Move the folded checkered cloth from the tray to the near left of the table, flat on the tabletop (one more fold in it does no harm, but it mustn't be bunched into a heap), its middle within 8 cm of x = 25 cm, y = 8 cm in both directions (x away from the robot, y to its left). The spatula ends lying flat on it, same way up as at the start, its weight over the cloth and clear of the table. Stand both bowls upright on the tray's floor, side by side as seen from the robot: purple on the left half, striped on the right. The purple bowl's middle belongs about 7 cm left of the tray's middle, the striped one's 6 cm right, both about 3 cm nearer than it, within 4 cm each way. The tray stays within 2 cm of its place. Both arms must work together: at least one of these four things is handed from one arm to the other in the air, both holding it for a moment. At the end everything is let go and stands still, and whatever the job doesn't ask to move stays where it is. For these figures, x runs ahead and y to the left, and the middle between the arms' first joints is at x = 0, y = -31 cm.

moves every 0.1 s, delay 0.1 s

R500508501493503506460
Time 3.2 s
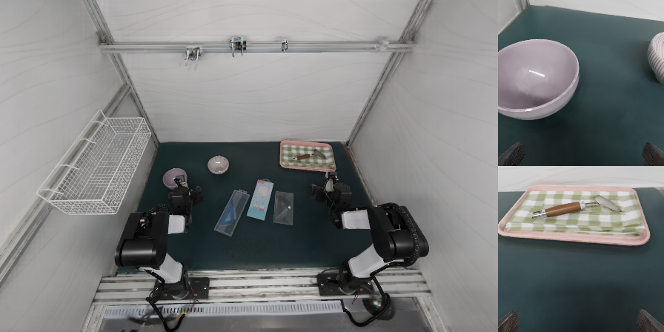C550 R589701387497544590600503501093 L430702380479545587597498524093

R499516503486507513460
R497514512480512522461
R496510521476515528481
R494507528473518533490
R492508529470519536500
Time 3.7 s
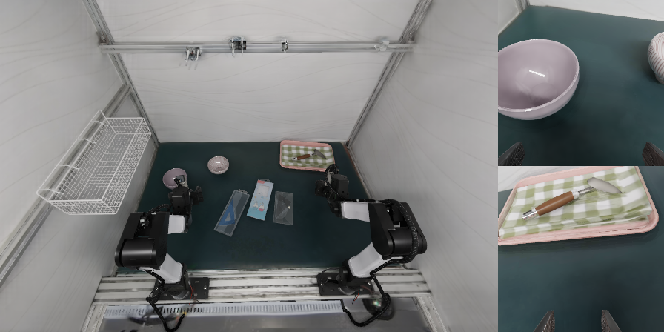C550 R588701396496559581596525487036 L430702380479545587597498524093

R492511530469520537500
R493512529468521538500
R492515529468521538500
R491516529467521538500
R490518531467520538500
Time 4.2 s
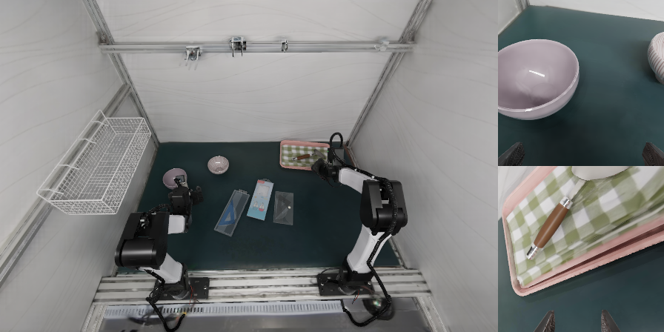C550 R585700416483577562571553454036 L430702380479545587597498524093

R490518532468520537500
R491515531471518534500
R492512529474516531500
R495506525483511523500
R498503522490508516500
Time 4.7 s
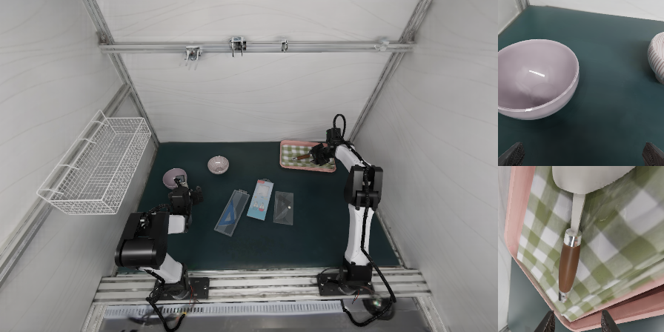C550 R583702437464580548536559428036 L430702380479545587597498524093

R499503508492504510500
R499503501494502506500
R499505494495501503500
R501506493495501502500
R501506495497500502500
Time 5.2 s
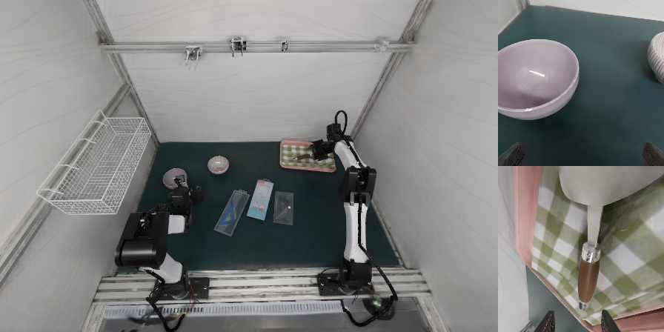C550 R583702440460579546529558424036 L430702380479545587597498524093

R501505496497500501500
R501505496
R501505496
R501505497
R501505497
R501505497
R501505497
R501505497
R502504497
R502504498
R501503499
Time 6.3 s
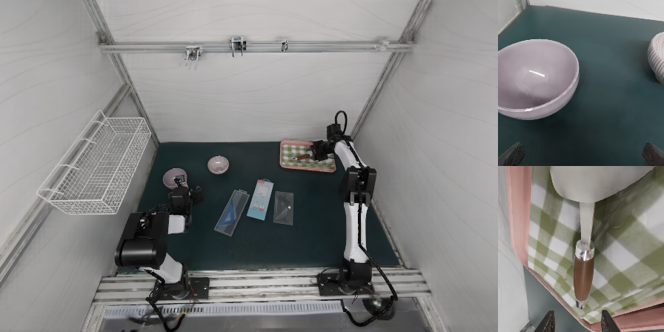C550 R583702439460580544529557423036 L430702380479545587597498524093

R501502500
R500502500
R500503500
R500502500
R500502500
R500502500
R500502500
R500502500
R500502500
R496509503499502500495
R492515505498505500495
R489520508498506499500
R489520509498506499500
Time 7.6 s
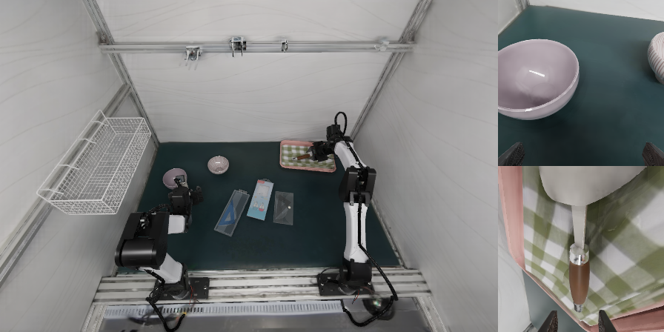C550 R583705440460581544525556421031 L430702380479545587597498524093

R486519509499504498500
R487515509499503498500
R490506509501502498500
R493501510503502498500
R494503508502501498500
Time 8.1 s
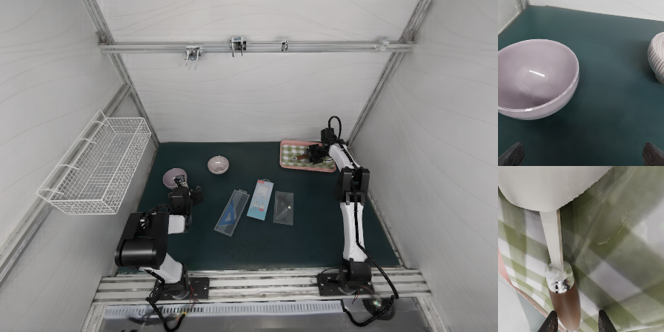C550 R580712441461582543523553418031 L430702380479545587597498524093

R493505509
R492507509
R491507507
R492506505
R493506503
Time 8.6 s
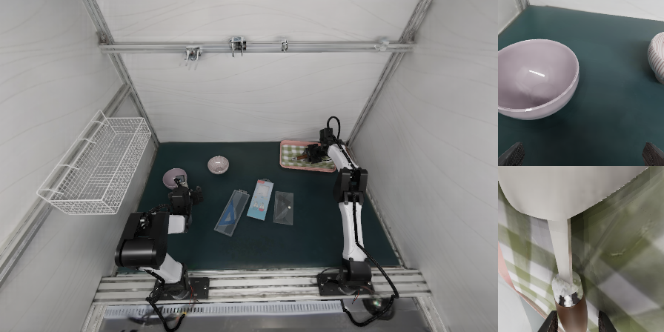C550 R579712444462581544522555419031 L430702380479545587597498524093

R493506502
R494506501
R494506501
R494506501
R494506501
R494506501
R494505501
R495505501
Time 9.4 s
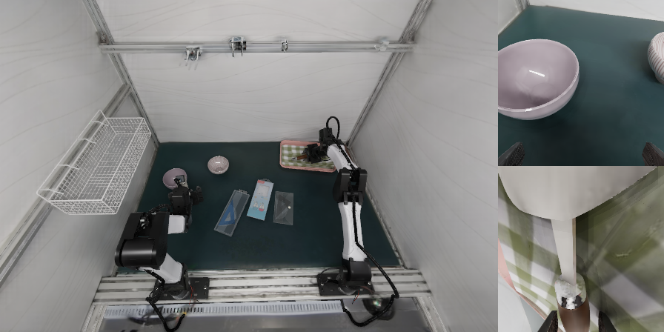C550 R579712444463581545523555419031 L430702380479545587597498524093

R495505500
R498506498
R499506497
R499505497
R499506497
R499505497
R499505497
R499505497
R499505497
R499505497
R499510499498500500492
R499514500499500500492
